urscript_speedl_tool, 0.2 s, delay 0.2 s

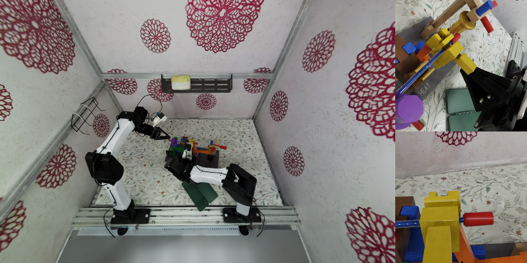R -40 706 434, 22 24 94, 97 0 -23, 0. L -173 614 469, 85 52 -3, 36 -63 -68, 40. Camera 887, 0 77 64, 100 0 0

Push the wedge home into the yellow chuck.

speedl(in_tool([0.000, -0.001, 0.003, 0.00, 0.01, 0.00]), a=5) # right
rq_move(255) # right
speedl(in_tool([0.000, 0.000, 0.000, 0.00, 0.00, 0.00]), a=5) # left
rq_move(138) # left
